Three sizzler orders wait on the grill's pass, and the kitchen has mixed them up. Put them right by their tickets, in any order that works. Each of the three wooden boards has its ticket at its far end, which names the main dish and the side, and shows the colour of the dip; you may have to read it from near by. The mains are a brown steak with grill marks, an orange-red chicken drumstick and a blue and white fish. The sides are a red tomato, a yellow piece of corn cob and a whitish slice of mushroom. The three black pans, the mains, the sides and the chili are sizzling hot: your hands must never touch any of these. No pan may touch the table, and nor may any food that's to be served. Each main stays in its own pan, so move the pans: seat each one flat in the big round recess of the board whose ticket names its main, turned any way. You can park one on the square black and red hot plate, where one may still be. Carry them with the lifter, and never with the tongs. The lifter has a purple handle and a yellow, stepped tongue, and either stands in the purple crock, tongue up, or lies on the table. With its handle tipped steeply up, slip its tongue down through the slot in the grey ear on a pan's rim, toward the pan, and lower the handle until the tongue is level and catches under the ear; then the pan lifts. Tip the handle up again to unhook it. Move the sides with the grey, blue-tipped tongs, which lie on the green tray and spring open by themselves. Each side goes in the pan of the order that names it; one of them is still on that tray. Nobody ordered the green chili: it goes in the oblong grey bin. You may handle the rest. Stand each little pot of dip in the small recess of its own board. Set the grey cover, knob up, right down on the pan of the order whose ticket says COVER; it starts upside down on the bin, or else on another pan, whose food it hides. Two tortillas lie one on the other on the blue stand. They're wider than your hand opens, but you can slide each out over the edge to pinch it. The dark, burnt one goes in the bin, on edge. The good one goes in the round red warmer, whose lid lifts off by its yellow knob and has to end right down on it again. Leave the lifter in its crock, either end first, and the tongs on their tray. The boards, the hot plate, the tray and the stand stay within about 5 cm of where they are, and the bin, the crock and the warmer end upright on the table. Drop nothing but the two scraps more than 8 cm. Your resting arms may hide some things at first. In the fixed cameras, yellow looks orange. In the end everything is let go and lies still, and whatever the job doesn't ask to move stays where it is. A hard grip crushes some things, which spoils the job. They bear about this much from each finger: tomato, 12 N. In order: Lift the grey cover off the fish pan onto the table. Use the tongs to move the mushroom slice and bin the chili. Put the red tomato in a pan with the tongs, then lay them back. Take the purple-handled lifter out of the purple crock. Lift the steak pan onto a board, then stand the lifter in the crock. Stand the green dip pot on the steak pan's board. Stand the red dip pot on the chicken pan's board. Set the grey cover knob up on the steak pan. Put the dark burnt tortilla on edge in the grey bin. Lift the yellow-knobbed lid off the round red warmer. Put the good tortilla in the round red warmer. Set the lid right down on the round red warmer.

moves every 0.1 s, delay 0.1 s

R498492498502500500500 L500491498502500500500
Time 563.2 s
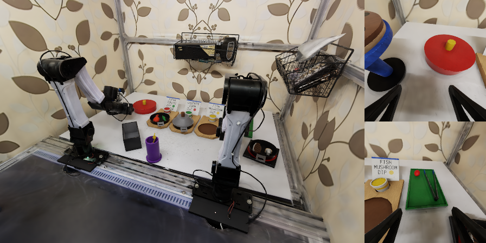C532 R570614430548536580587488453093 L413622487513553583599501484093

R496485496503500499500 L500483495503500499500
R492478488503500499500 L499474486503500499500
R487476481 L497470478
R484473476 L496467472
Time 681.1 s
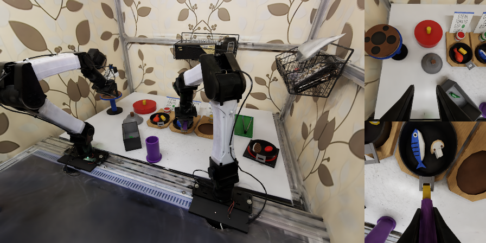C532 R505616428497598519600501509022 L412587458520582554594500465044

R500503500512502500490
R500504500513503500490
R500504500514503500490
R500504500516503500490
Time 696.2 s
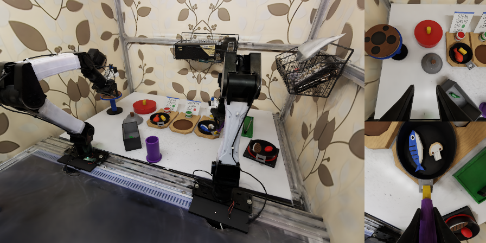C532 R547615423496600507593501537022 L412587458520582554594500465044

R501498494491502495490
R502499493493501496490
R502499494495501496490
R502499494495501496490
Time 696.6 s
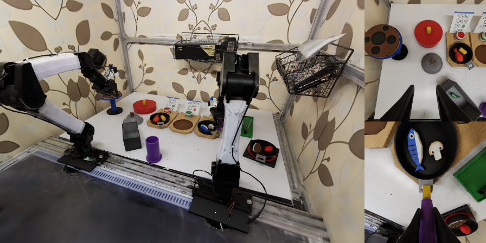C532 R547614423497600502593502536022 L412587458520582554594500465044

R502499494495501496490
R502499494496501497490
R502499494497501498490
R502499494
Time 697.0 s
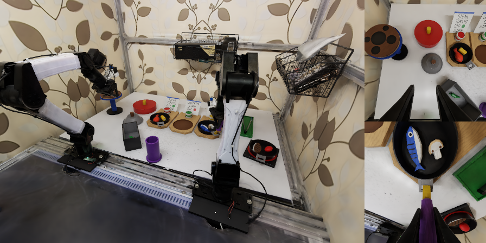C532 R547614423500600500593500536022 L412587458520582554594500465044

R501499496
R500499498
hold
hold
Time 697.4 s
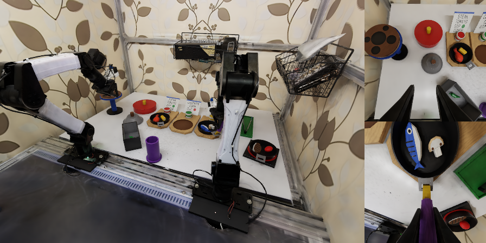C532 R547614422500600498594500535022 L412587458520582554594500465044

hold
hold
R500496500
R500493501
R501487499502500500490
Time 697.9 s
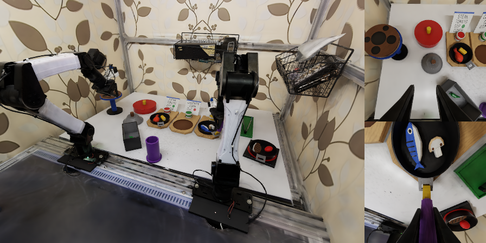C532 R547614422500600497594501535022 L412587458520582554594500465044

R502481498504500499490
R503477496504500499490
R503471497504500499490
R502469498503500500490
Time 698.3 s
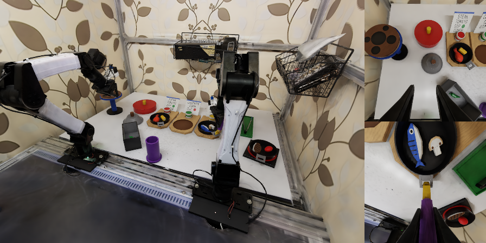C532 R548610421501600498594500535022 L412587458520582554594500465044

R502471497
R489478498500500501490
R477483500499501501490
R453489507501503502490
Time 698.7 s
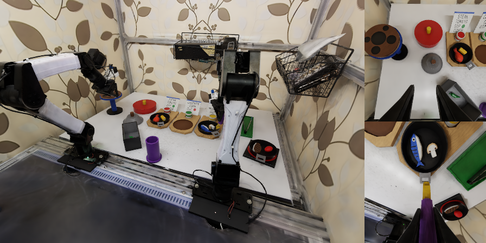C532 R547602422501600499594499535022 L412587458520582554594500465044

R435493512502505502490
R425498516503508503490
R423501518503511503490
R424502520504513503490
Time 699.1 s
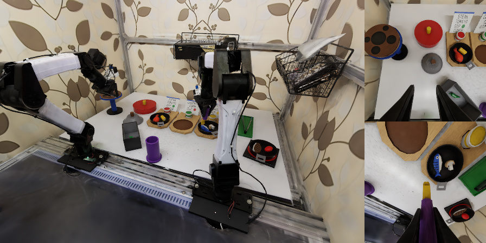C532 R526599425501600502593498536022 L412587458520582554594500465044

R423501522504514503490
R423500523505514503490
R424500523505514503490
R430503520504514503490
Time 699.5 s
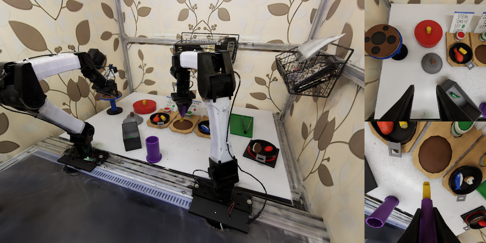C532 R499599432499600506595499530022 L412587458520582554594500465044

R436504519504513502490
R452509516502512501490
R465512515502510500490
R482517512501507499490
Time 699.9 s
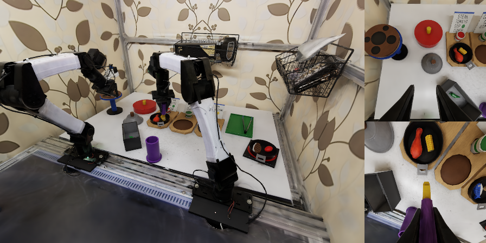C532 R477599437496599510598501522022 L412587458520582554594500465044

R492520511501505499490
R496520511501503499490
R496521513
R496522513
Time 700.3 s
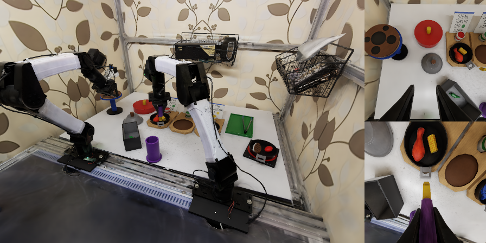C532 R474603439498600509598500518022 L412587458520582554594500465044

R496521512
R497518510
R498515509
R499513508
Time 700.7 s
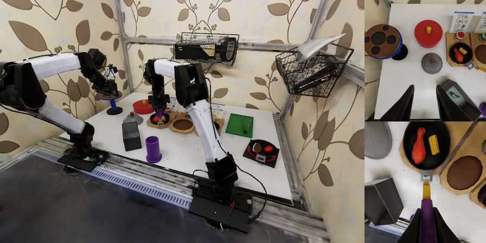C532 R473606440498600510598500518022 L412587458520582554594500465044

R499512507
R499512506
R500512506
R500512506
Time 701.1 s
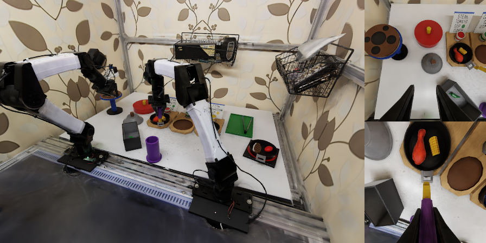C532 R473607441498599510598500517022 L412587458520582554594500465044

R500510505
R500506504
R500501503
R501499502
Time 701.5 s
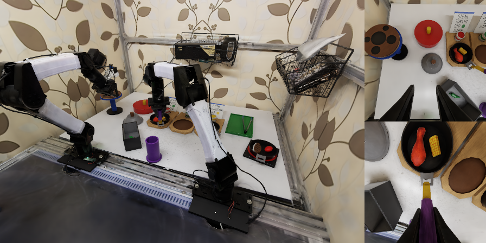C532 R472610442499599510598500517022 L412587458520582554594500465044

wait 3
R503499500499499500490
R505498501499497500490
R504498500499497500490
R503498500
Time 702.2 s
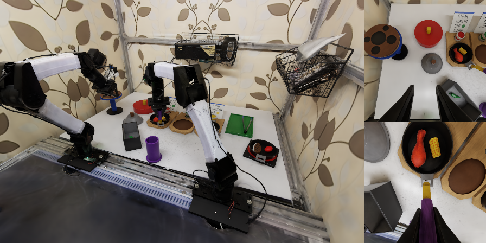C532 R473610442498599511598500518022 L412587458520582554594500465044

R501498500
hold
hold
hold
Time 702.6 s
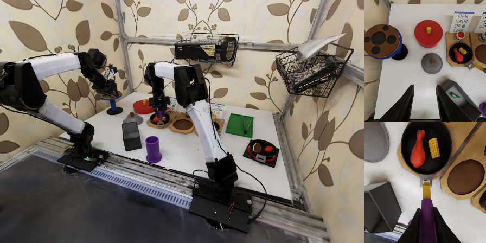C532 R473610442498599511598499519022 L412587458520582554594500465044

hold
hold
hold
hold
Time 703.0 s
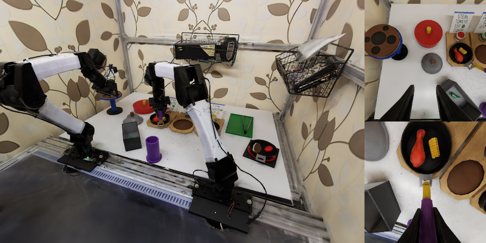C532 R473610442499599511598499520022 L412587458520582554594500465044

hold
hold
hold
hold
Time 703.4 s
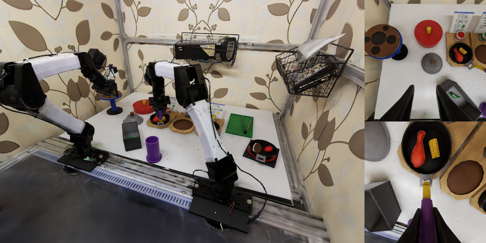C532 R473609442498599511598500520022 L412587458520582554594500465044

R500501500
hold
R500503500
R500505499
R499508499
R499511498500499500490
R499512498
R498512498
R498508499
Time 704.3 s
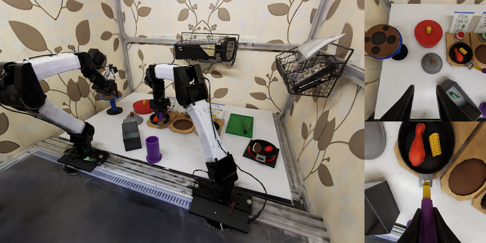C532 R473613442499600510598499520022 L412587458520582554594500465044

R499507498502499500490
R500505498
R500503499
R501501500502500501490
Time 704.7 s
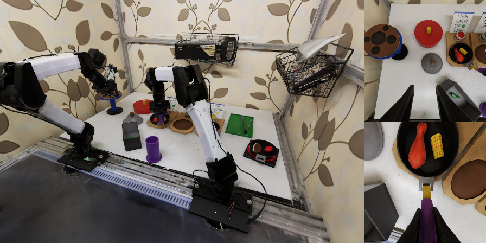C532 R473615442498599510598500520022 L412587458520582554594500465044

hold
hold
hold
hold
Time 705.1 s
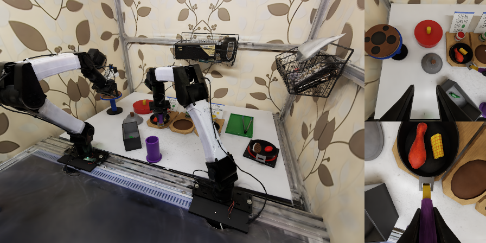C532 R473616442498599511598500520022 L412587458520582554594500465044

hold
hold
hold
hold
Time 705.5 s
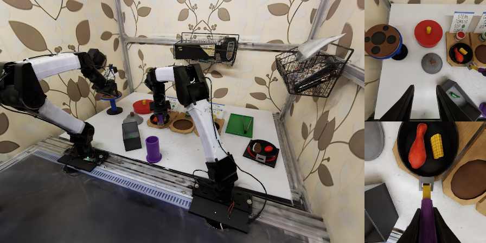C532 R473616442497599512598500520022 L412587458520582554594500465044

hold
R499501500501500500490
hold
R500501499503500500490
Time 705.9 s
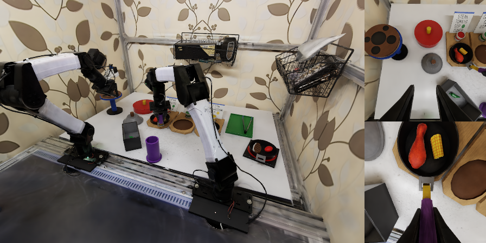C532 R473616442497599512598500520022 L412587458520582554594500465044

R501502499504500500490
R501503499506500500490
R500503499507500500490
R500504499509500500490
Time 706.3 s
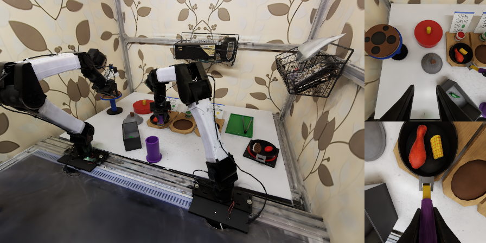C532 R474616442495599516598502520022 L412587458520582554594500465044

R500504499510500500490
R500504499511501500490
R500505499511501500490
R500505499512501501490
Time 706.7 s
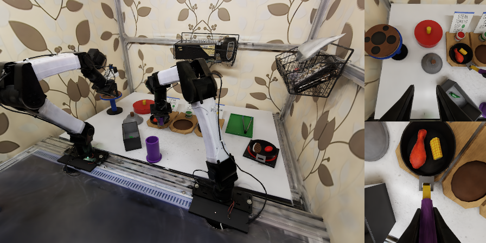C532 R474617440493597525598501521022 L412587458520582554594500465044

R500505499514501501490
R500506499515502502490
R500506499516502502490
R500506499516502502490
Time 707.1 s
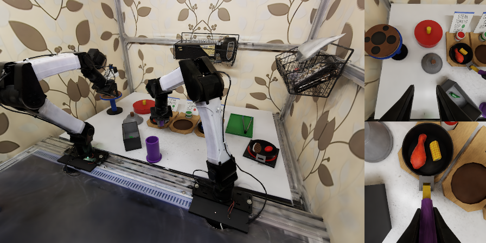C532 R474619439491592538598501522022 L412587458520582554594500465044

R500506500517502503490
R499506500518502503490
R499505501518502503490
R499505501518502503490
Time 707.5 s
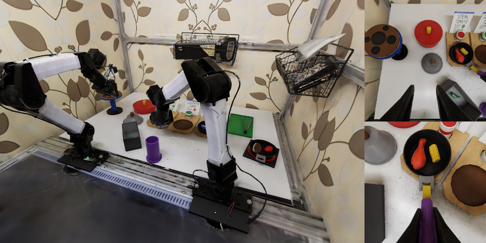C532 R475621437488583554598500522022 L412587458520582554594500465044

R499504502518502503490
R499504502518502503490
R499503503518502503490
R499501504516502503490
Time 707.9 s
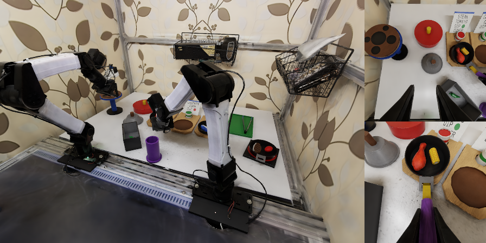C532 R475624436485572568598500522022 L412587458520582554594500465044

R499500504514502502490
R499498504511502501490
R498497505509502501490
R497497505507501501490
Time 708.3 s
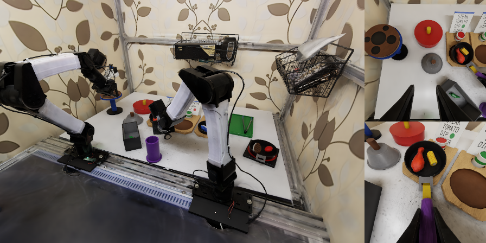C532 R475625435484564575598500521022 L412587458520582554594500465044

R497498504505501500490
R497500503
R497502502
R498502501
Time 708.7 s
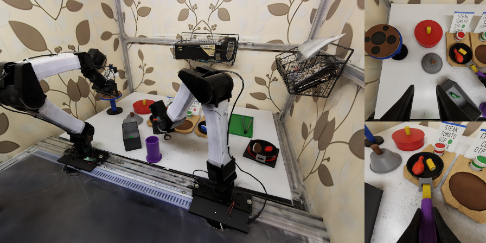C532 R475624436484560578598500521022 L412587458520582554594500465044

R498502501
hold
hold
hold
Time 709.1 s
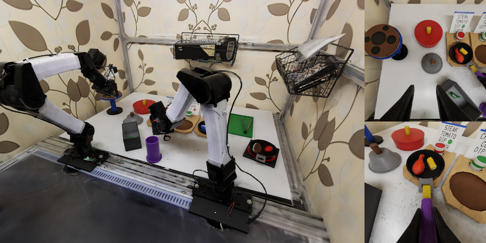C532 R475625436484560579598499520022 L412587458520582554594500465044

R499498501
R499498501
R499498501
R499498501
R499498501
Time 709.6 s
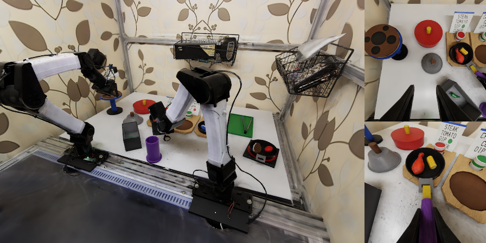C532 R475625436485560579598498520022 L412587458520582554594500465044

R498491502501500502490
R498485502502500503490
R498481501502500503490
R499477500
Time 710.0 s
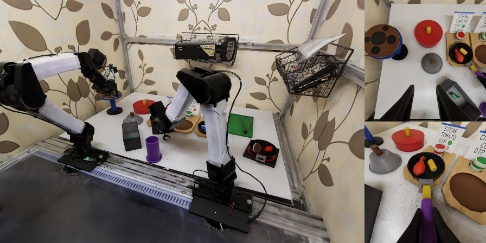C532 R475624437484559579598499520022 L412587458520582554594500465044

R500471500
R499465501502500503490
R497460503504500504490
R496458504505500505490
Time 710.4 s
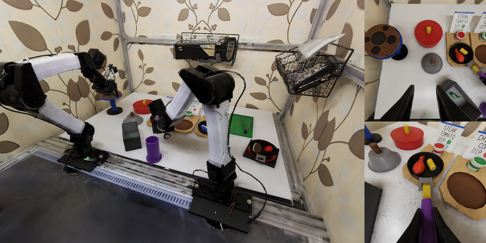C532 R476622436486562577598497520022 L412587458520582554594500465044

R496468504504500504490
R495476505503500504490
R494477506504500505490
R493476507505500506490
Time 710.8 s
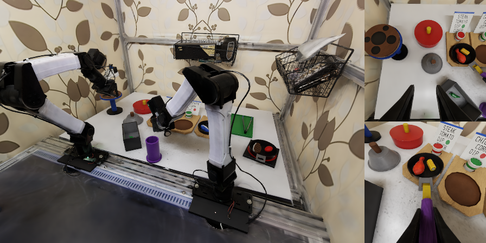C532 R476620435488564576598495520022 L412587458520582554594500465044

R493477507505500506490
R493477507505500506490
R493477507506500506490
R493477507506500506490
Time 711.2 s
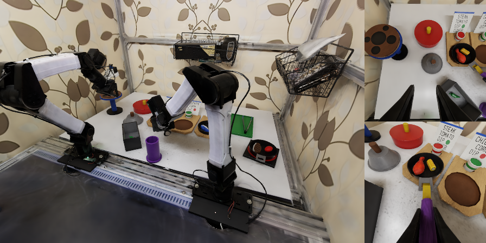C532 R476620435488565575598495520022 L411587458520582554594500465044

R494478506506500506490
R494479506505500506490
R494482506505500505490
R495488505504500504490
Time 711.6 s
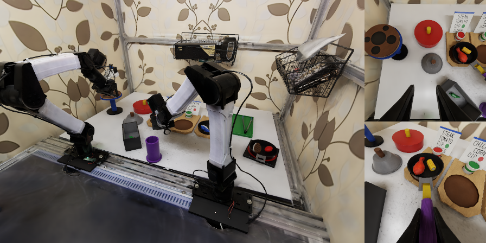C532 R476616436486562577598496521022 L411587458520582554594500465044

R498495503502500502490
hold
hold
hold
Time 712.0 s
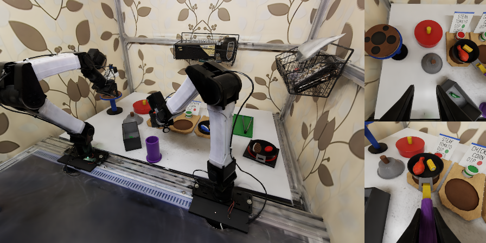C532 R475614437485560578598498521022 L411587458520582554594500465044

R504493500501500501490
R508484499502500503490
R517480496502500502490
R526483491
R540490485499499497490
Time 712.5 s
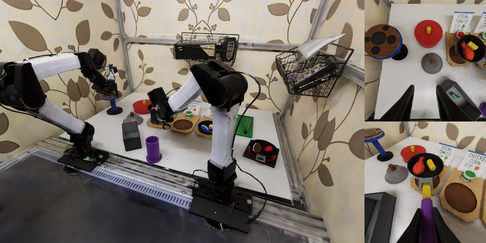C532 R475606437480555581598503521022 L411587458520582554594500465044

R549497481497498495490
R552505477495497493490
R551510477495496493490
R549522476494495493490
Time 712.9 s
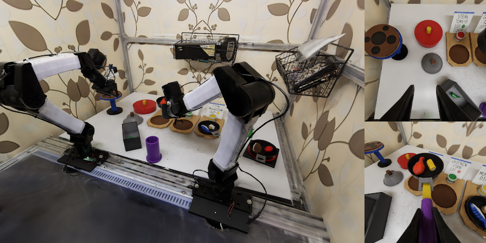C532 R489598433481551584598504520022 L411587458520582554594500465044

R548533475494494494490
R544541476494493494490
R538541478495493495490
R522540485495493496490
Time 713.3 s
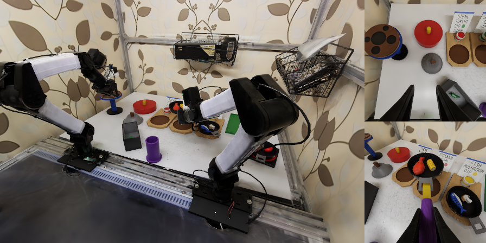C532 R507604427483555582598501520022 L411587458520582554594500465044

R510538491496493498490
R500533496497493499490
R497532497498494499490
R497527497498496499490
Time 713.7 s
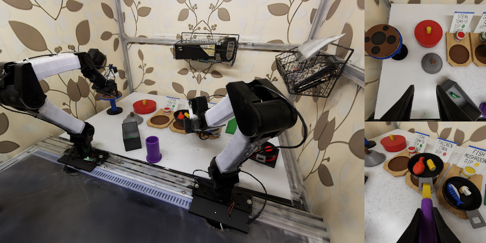C532 R512614424482558579597500523022 L411587458520582554594500465044

R499522498
R499517498
R499515498
R500515496
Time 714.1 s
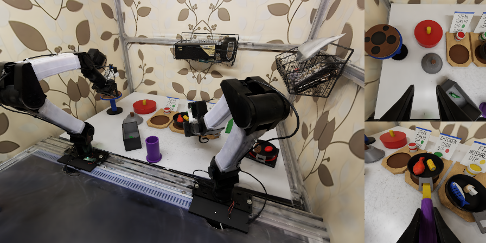C532 R512617425481557580597499524022 L411587458520582554594500465044

R500515495497498499490
R500515494497498499490
R501516494496498499490
R501516493496498499490
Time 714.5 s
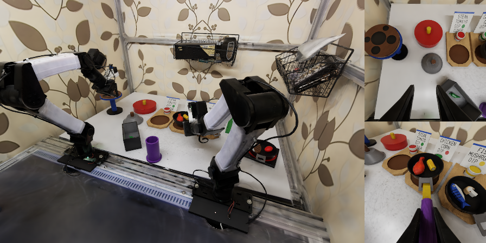C532 R511617425480556580597500524022 L411587458520582554594500465044

R501515494496498499490
R501508496
R500502499
hold
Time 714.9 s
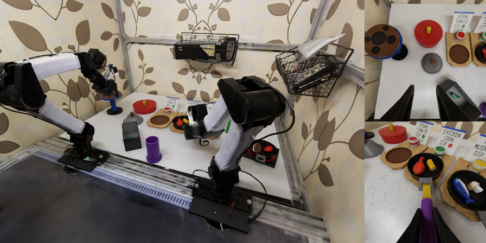C532 R512621423479559578597499526022 L411587458520582554594500465044

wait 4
R501500500
R500500501
R500501501
R500502502
R500503502
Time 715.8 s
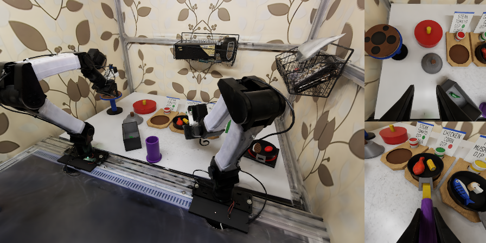C532 R512621424479559578597500526022 L411587458520582554594500465044

R500505502
R500506502
R500507502
R500508501
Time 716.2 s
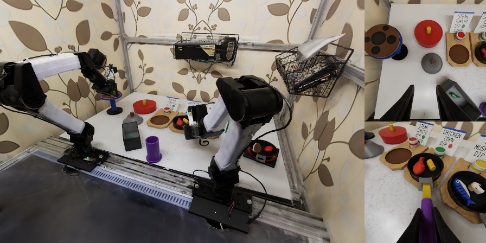C532 R512622424479559578597500526022 L411587458520582554594500465044

R500509500
R500507500
R500505500
R500504500
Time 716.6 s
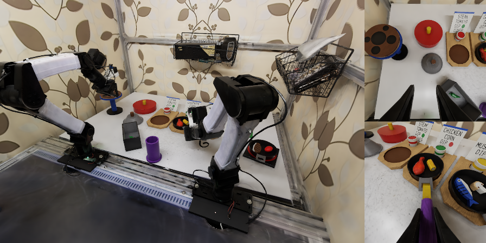C532 R512624425479558578597500526022 L411587458520582554594500465044

R500504500
R500504499
R500503499
R500503499
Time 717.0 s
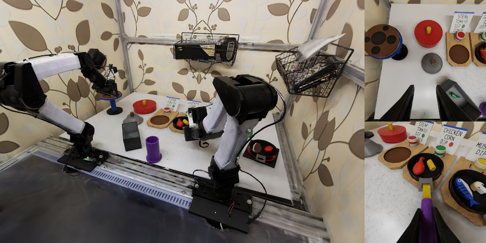C532 R512624425479558579597500526022 L411587458520582554594500465044

R500503499
R500503499
R500503499
R500502498
